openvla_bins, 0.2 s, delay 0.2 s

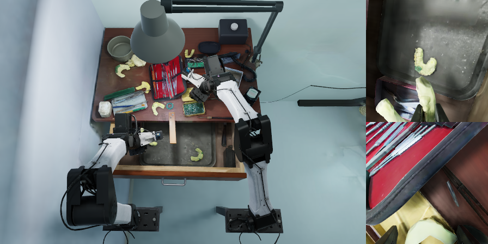R 56 -138 991, -41 2 91, 56 -78 27, 66. L -165 82 954, 25 7 97, 22 97 -12, 16. Camera 916, -1 -33 -94

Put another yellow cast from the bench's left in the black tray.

128 128 128 128 128 128 178 136 138 140 127 134 144 0
